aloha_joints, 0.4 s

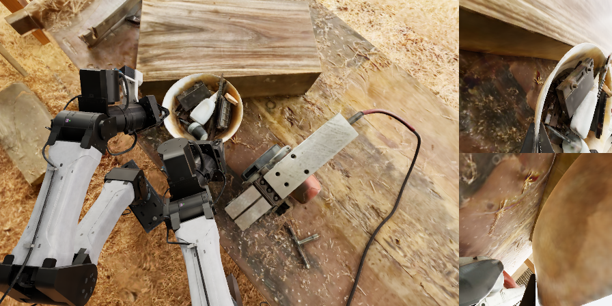R joints 69 100 67 -10 35 -94, 251 168 159, 74 37 -56, 20 68 70, 7. L joints 46 41 38 -52 27 -27, 192 320 163, 68 6 -73, 67 -45 59, 5. Camera 130 -3 748, 20 22 -95, 78 -63 2
[0.810, 0.711, 0.660, -0.910, 0.470, -0.470, 0.05, 1.213, 1.744, 1.167, -0.170, 0.606, -1.644, 0.07]

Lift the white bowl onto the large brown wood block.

[0.830, 0.905, 0.952, -0.933, 0.465, -0.557, 0.00, 1.148, 1.849, 1.536, -0.311, 0.496, -1.780, 0.00]
